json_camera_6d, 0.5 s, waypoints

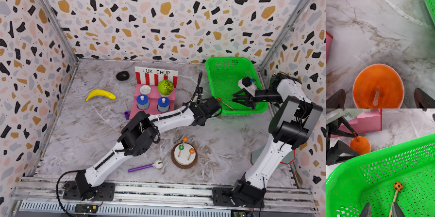R 345 -52 891, -79 4 61, 34 -80 49, 26. L 156 -4 946, 3 -23 97, 100 10 -1, 84. Camera 843, 2 -53 -85
{"right": {"position": [0.345, -0.052, 0.891], "rotation": [-0.503, -0.602, -0.620, 0.344, -0.798, 0.495], "gripper": 0.026}, "left": {"position": [0.156, -0.004, 0.946], "rotation": [0.094, -0.969, -0.230, 0.995, 0.098, -0.008], "gripper": 0.084}}

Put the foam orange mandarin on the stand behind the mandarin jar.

{"right": {"position": [0.345, -0.052, 0.892], "rotation": [-0.503, -0.602, -0.620, 0.344, -0.798, 0.495], "gripper": 0.026}, "left": {"position": [0.157, -0.007, 0.962], "rotation": [0.087, -0.972, -0.219, 0.996, 0.093, -0.018], "gripper": 0.083}}
